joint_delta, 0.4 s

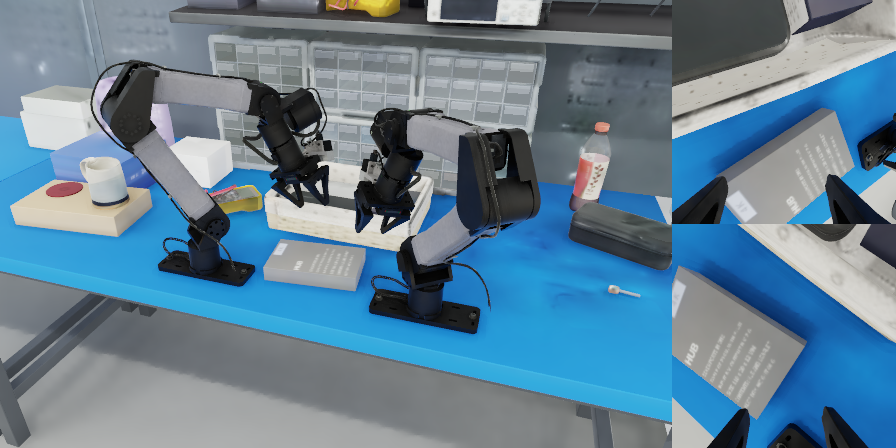R joints 38 46 39 -64 -12 5, 105 -97 107, 11 36 -93, 59 -78 -23, 54. L joints -41 62 48 -54 15 -25, 152 48 122, 10 -41 -91, -34 -87 36, 73. Camera -820 -332 635, 83 28 -48, 32 -95 0

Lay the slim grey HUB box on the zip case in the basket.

R543452427578464735501 L400340384447445230499
